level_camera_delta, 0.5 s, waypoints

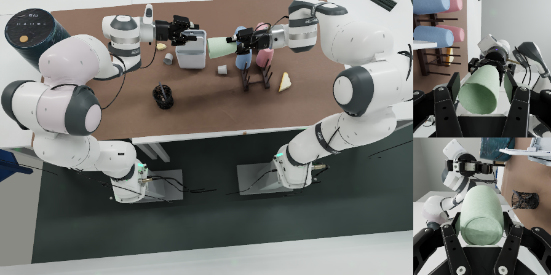R 79 819 637, -99 5 -15, 4 100 7, 67. L -49 803 685, 97 22 11, 22 -98 4, 60. Camera 1098, -1 96 29, 100 1 0

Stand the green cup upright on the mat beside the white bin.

R492508513500503505461 L514490450505498474501
